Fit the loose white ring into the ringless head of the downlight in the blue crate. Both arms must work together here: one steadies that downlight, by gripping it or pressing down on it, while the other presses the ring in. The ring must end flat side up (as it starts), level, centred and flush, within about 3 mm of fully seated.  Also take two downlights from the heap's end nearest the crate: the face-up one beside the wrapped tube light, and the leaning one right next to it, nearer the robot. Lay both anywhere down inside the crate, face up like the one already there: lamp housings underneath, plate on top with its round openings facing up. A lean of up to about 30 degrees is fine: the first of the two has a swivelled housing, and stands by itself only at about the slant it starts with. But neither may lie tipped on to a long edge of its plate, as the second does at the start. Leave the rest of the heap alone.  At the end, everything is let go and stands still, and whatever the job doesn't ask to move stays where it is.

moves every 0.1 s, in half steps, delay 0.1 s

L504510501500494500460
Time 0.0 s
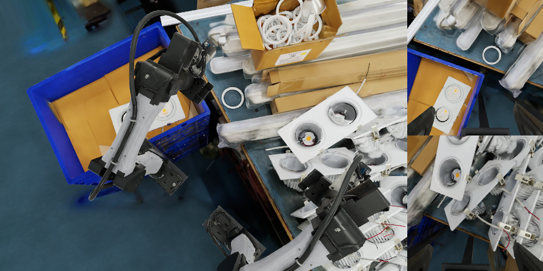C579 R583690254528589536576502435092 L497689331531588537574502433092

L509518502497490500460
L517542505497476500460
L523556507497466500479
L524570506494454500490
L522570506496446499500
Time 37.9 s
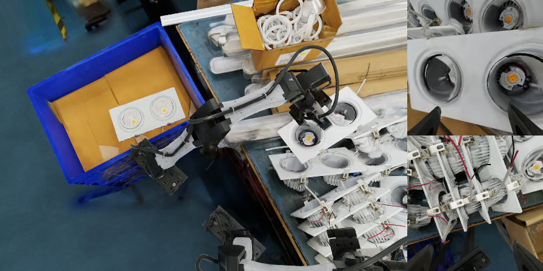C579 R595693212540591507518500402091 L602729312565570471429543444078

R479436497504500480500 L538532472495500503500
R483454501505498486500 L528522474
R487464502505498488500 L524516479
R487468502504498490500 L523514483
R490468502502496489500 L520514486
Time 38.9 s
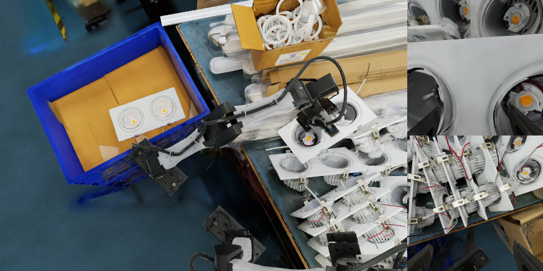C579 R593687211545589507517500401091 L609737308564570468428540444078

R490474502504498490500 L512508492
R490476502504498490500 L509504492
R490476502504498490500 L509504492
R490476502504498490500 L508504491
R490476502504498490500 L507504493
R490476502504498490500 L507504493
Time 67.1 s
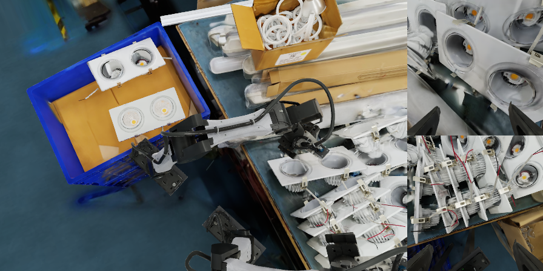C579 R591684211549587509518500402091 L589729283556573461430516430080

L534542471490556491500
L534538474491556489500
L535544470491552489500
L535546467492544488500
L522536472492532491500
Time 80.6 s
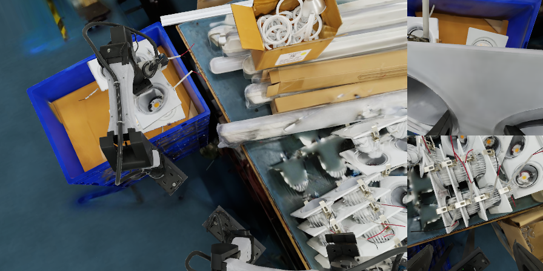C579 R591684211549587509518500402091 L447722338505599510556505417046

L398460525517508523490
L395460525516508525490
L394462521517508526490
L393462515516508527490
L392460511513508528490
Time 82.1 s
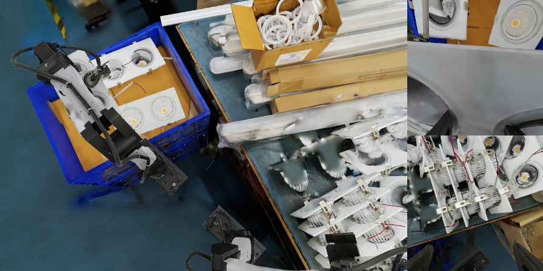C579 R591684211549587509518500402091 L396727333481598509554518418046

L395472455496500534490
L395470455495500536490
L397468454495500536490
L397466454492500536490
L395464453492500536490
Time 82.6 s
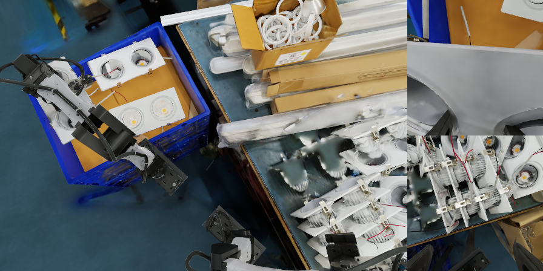C579 R591684211549587509518500402091 L377731326470595507553523418046

L402478456492498536490
L407490460494498534490
L421496465493498532490
L446512471493500526490
L460522478493500523490
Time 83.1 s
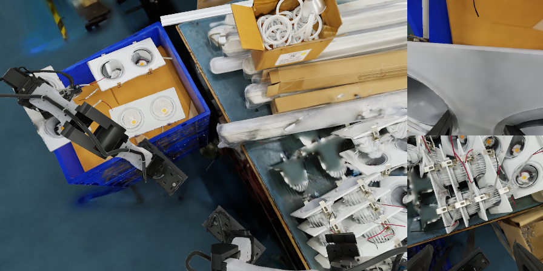C579 R591684211549587509518500402091 L365739321463593506551525418046

L466526484496498523490
L468528488498498520490
L470528489498498520490
L470528492500498518490
L474528499502500515490
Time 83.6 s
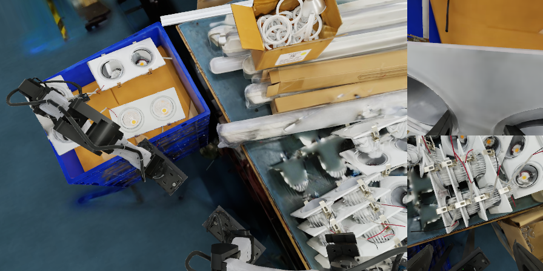C579 R591684211549587509518500402091 L364759321463593505550524417046

L482528505504502511490
L485528511508502509490
L487530515512504505490
L486530519514504502490
L487526521516504500490
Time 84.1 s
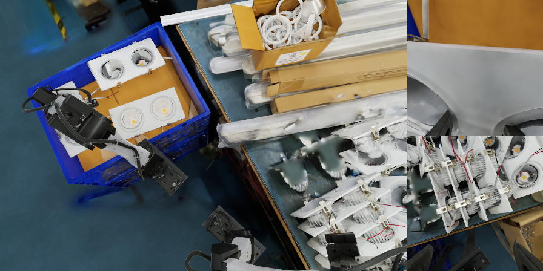C579 R591684211549587509518500402091 L368774322469595508550523417046

L485526516515504498490
L485520511514502499490
L481512507513502501490
L475498507512500505490
L473490506509500508490
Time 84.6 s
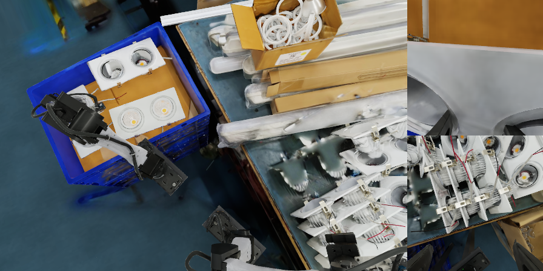C579 R591684211549587509518500402091 L373788323482598513552520417046

L472486505508502509490
L477490501505502510490
L480494496503500508490
L484498494500500506490
L490500491
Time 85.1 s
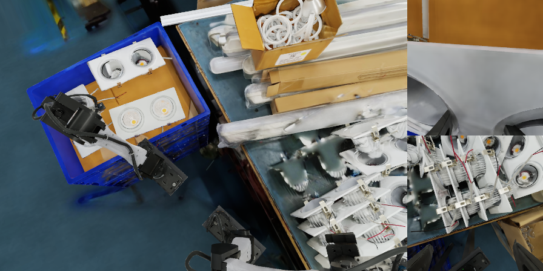C579 R591684211549587509518500402091 L372789324482597517552524418046

L492504488
L493510486497500503490
L495510485
L498508485
L498508485
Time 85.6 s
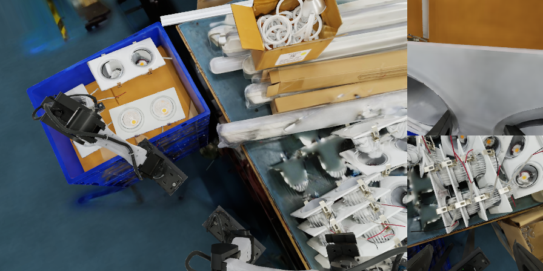C579 R591684211549587509518500402091 L371789324481597517551524418046

L498508485
L498510485
L498508485
L498508485
L499508483
L499508483
L499508483
L499508483
L499508483
L499508486
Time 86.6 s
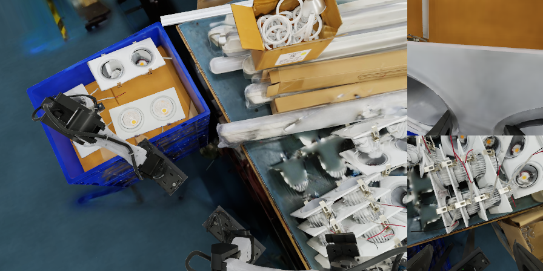C579 R591684211549587509518500402091 L371790324481597518551525418046

L501508487
L501508487
L501508487
L501508487
L501508487
L501508487
L501508487
L501508487
L501508487
L501508487494500500532
L501508487494500500532
L501506487494500500527
L503502487
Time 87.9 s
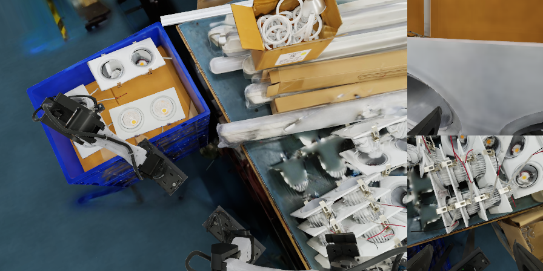C579 R591684211549587509518500402091 L371790324480596518550526417077

L502502489
L502502489
L502502489
L505492488
L506482487
L511438488499498499500
L518396486497496497500
L518358497504492493514
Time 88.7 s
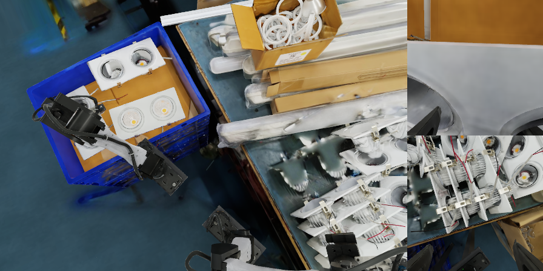C579 R591684211549587509518500402091 L374789321485598514552520417078

L506336521514488493514
L501328541521480489507
L505328552526474483500
L513332557528470477500
L519334560531468474500
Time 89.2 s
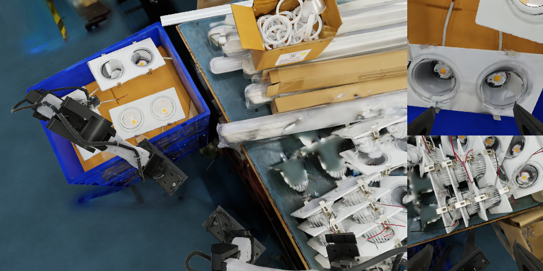C579 R591684211549587509518500402091 L382764319504599510561506421091

L516354557530472478500
L512372553529476485500
L505402542525482493500
L504422535521486497500
L500438527517490502500
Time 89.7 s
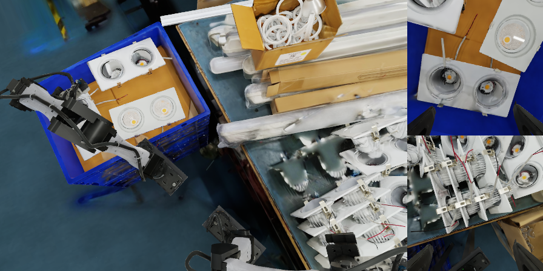C579 R591684211549587509518500402091 L387745325520596520572499431091

L499448523514492505500
L496452520513494506500
L495454517513496506500
L495454517512496508500
L495454517512496508500
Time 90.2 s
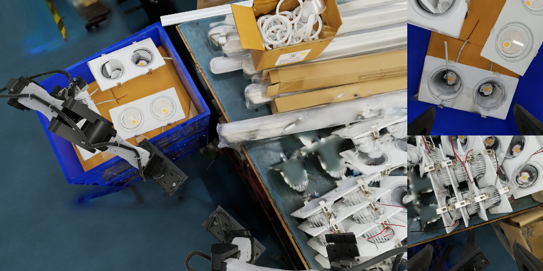C579 R592684211549587509518500402091 L387745326521596521574499432091

L495454517512496508500
L495454517512496508500
L495454517512496508500
L495454517512496508500
L497458516510498506500
L499470510509500505500
L502488507
L502496504
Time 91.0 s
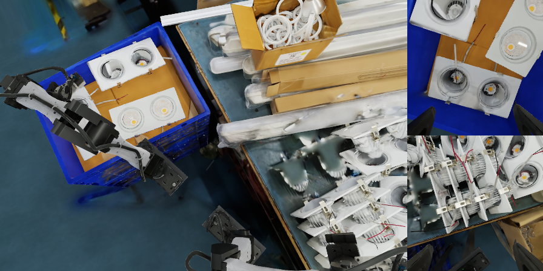C579 R591684211549587509518500402091 L386739328517595526575504434091

hold
hold
hold
hold
hold
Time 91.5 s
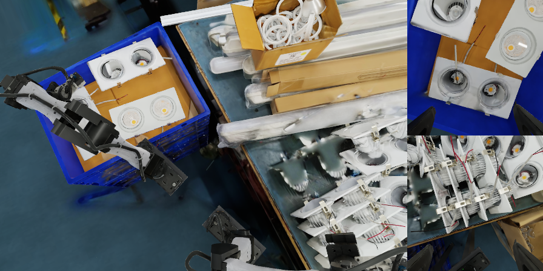C579 R592684211549587509518500402091 L386739328517595526575505434091

hold
hold
hold
hold
hold
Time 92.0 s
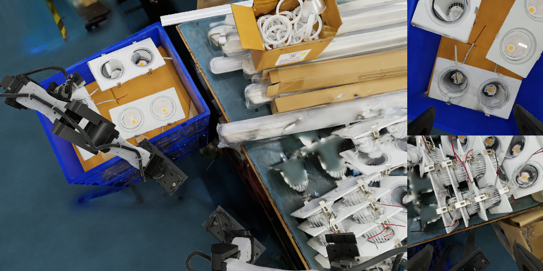C579 R591684211549587509518500402091 L386739328518595526575505434091

hold
hold
hold
hold
hold
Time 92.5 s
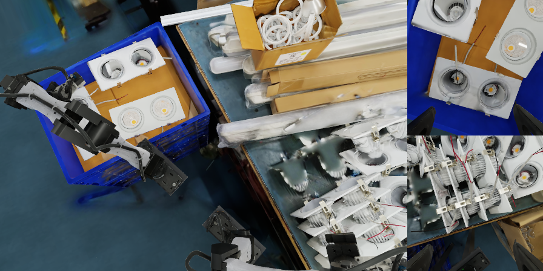C579 R591684211549587509518500402091 L386739328517595526575505434091

done
